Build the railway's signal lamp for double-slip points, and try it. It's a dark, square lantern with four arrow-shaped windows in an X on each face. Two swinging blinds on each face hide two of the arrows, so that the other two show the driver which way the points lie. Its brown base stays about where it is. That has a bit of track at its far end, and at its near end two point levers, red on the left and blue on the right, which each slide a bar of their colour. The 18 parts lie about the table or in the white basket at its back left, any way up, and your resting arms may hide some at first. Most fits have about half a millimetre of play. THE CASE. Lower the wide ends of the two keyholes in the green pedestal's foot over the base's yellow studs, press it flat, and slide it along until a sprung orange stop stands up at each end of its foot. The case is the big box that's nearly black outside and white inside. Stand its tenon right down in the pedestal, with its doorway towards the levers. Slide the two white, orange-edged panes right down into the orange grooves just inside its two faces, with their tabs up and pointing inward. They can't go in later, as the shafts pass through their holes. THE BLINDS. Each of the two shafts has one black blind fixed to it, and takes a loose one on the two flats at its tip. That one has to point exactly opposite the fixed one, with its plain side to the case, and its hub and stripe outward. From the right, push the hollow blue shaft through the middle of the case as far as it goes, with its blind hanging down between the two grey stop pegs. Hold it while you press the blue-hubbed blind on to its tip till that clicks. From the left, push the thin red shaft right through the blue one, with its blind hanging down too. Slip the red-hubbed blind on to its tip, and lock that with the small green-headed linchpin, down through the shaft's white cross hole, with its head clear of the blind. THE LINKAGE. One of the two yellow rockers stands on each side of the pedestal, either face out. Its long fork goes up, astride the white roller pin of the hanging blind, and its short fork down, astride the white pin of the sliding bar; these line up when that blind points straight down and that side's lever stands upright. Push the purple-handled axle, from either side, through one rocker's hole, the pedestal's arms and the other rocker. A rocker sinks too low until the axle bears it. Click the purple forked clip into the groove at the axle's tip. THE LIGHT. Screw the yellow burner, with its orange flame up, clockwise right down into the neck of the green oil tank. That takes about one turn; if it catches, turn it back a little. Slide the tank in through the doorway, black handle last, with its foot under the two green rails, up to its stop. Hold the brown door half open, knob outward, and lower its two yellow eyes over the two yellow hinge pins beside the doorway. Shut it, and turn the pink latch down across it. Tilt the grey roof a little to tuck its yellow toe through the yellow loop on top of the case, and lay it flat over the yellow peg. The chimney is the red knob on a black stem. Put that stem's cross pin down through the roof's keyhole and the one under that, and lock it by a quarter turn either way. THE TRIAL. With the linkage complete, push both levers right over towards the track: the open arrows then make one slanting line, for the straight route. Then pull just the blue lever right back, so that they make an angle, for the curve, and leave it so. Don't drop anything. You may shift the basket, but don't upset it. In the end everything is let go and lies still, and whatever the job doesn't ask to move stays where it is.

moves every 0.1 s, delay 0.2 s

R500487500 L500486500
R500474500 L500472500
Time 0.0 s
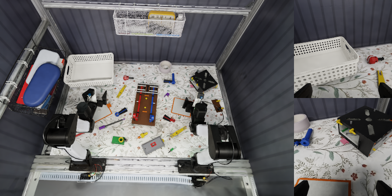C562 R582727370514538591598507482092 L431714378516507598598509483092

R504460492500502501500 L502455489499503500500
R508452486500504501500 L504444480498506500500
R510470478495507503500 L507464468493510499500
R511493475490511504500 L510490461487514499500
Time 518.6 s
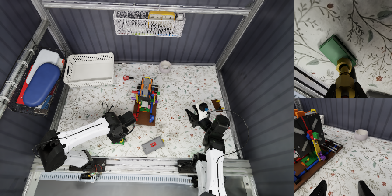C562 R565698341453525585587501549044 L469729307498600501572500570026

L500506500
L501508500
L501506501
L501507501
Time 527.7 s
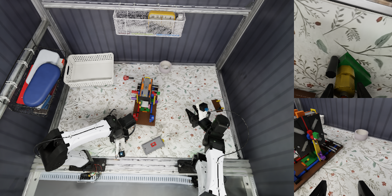C562 R565698341453525585587501549044 L470735308501600504402502480033

L501482500
L500488499
L499494498
L499495499
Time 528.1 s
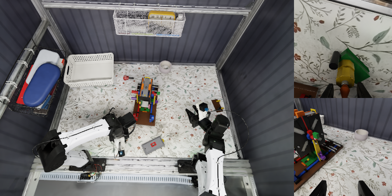C562 R565698341453525585587501549044 L470731308501600504402502480033

L500494500
L501495500
L501496500
L501498500
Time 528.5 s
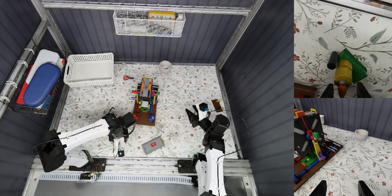C562 R565698341453525585587501549044 L470730308501600503402501480033

hold
hold
hold
hold
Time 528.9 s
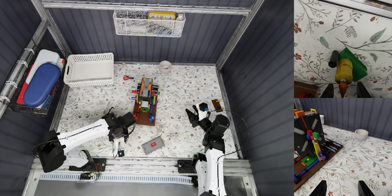C562 R565698341453525585587501549044 L470729307501600504402502480033

L500500500499478499500
L500500500499456498500
L500500500499438497500
L500500500499428497500
L500500500498424497500
L500500501498421496500
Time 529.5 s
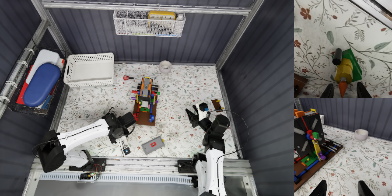C562 R565698341453525585587501549044 L470729308501600504428503431033

L501500501499420496500
L501500501499420496500
L501500501499419496500
L501500502499419496500
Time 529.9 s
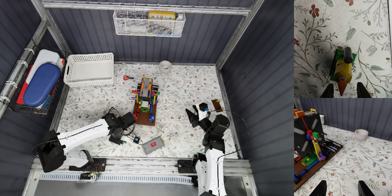C562 R565698341453525585587501549044 L470729307500600503495503400033

L502500502499419496500
L502500502499419496500
L502500502499419496500
L502500502499419496500
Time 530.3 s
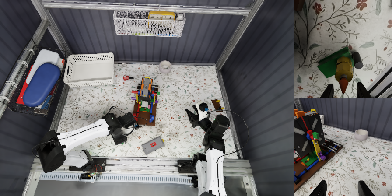C562 R565698341453525585587501549044 L469729307500600503558503419033

L502500502500419496500
L502500502500419496500
L502500502500441497500
L502500502500463497500
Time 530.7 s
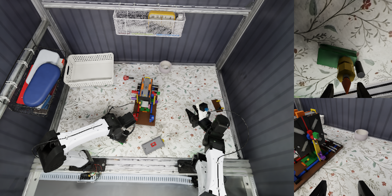C562 R565698341453525585587501549044 L469729307500600503598501482033

L502500502500481498500
L502500502501490499500
L502500502501495499500
L502500502
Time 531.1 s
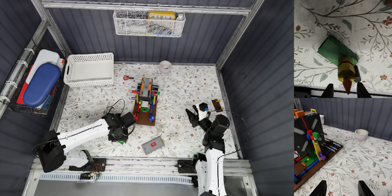C562 R565698341453525585587501549044 L470729307500600503599499512033

L502500502
L502500502
L501500502
hold
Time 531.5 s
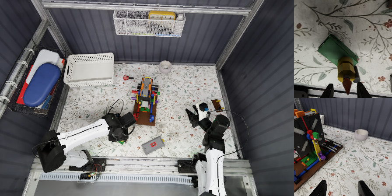C562 R565698341453525585587501549044 L470729307501600503599499515033

hold
L500505502498500501500
L499508503497500501500
L499510503496499502500
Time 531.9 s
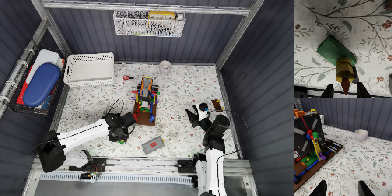C562 R565698341453525585587501549044 L470729307501600503599498515033

L499509502496500501500
L499510501496500501500
L499510500
L498513499
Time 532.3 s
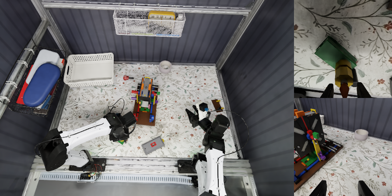C562 R565698341453525585587501549044 L471731308501600502599499515033

L497513499
L495513497497500502500
L494511496497500503500
L494510496497500503500
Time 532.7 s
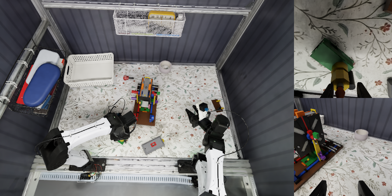C562 R565698341453525585587501549044 L472732309502600502599497515033

L494509496497500503500
L494509496497500503500
L494509496497500503500
L494509496497500503500
L494508496497500503500
L494508496497500503495
L494508496497500503495
L495508496497500502500
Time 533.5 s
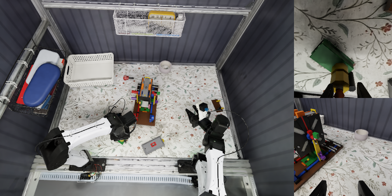C562 R565698341453525585587501549044 L471732309502600502599498515030

L496508496497500502500
L496508496498500502500
L496508496498500502500
L496508496498500502500
L496508496498500502500
L496508496497500502500
L496508496498500502500
L496508496498500502500
L496508496498500502490
L496508496498500502490
L497508497498500502494
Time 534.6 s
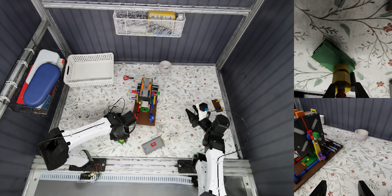C562 R565698341453525585587501549044 L470732308500600501599500515022

L499508497
L499508497
L499508497
L499508498
L499508497
L499508497
L499508497
L499508497
L499508497
L499508497
L499508498
L499508498498500501517
L499508497498500501517
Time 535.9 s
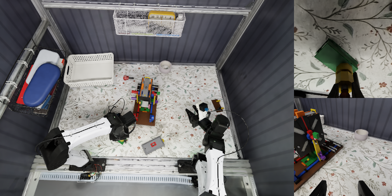C562 R565698341453525585587501549044 L470732308500600501599500515019

L498508496498500501510
L495508496498500503500
L495508496498500503500
L494508496498500503500
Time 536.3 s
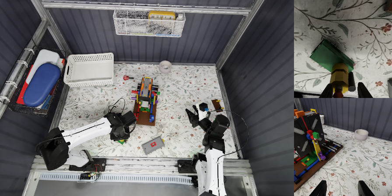C562 R565698341453525585587501549044 L472732309502600502599497515036

L494508495497500503500
L494508495497500503500
L494508495498500503500
L495508496498500503500
L495508496498500503500
L494508495497500503500
L494508495497500503500
L494508496498500503500
L494502496498500503500
L494496496498500503500
L495490496498500503500
L495484496498500503500
L497484498
L499487500
L499491499
L499493500
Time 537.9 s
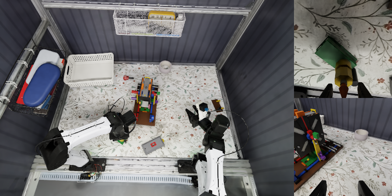C562 R565698341453525585587501549044 L470730308500600500599500515036

L500493500
L501493501
L501493501
L501494501
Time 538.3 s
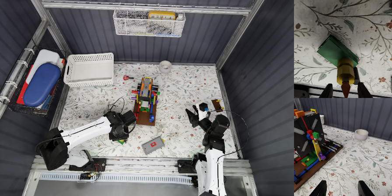C562 R565698341453525585587501549044 L470729308499600499599501515036

L501497501
L500498501
L500498501
hold
